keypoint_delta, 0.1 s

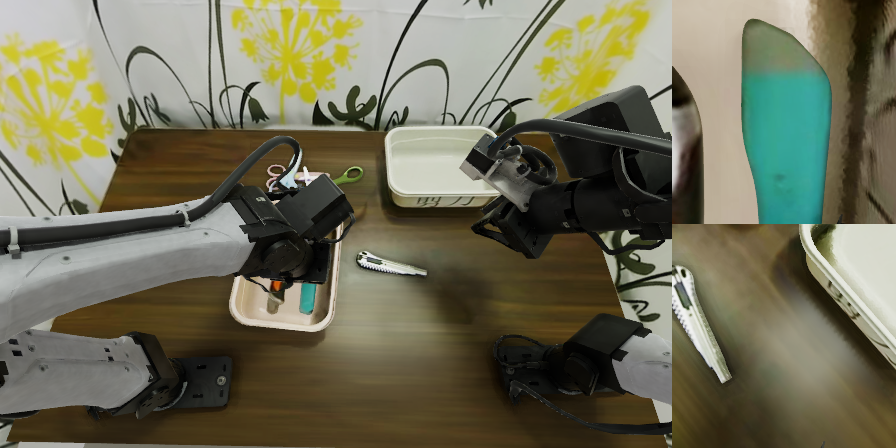R 219 429 221, -35 88 33, 64 -3 76, 29. L -43 555 190, 14 98 17, 99 -12 -9, 40. Camera 596, 1 90 44, 100 -1 0

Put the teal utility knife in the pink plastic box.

R500500500497500496503500503 L505452503507494511516498511
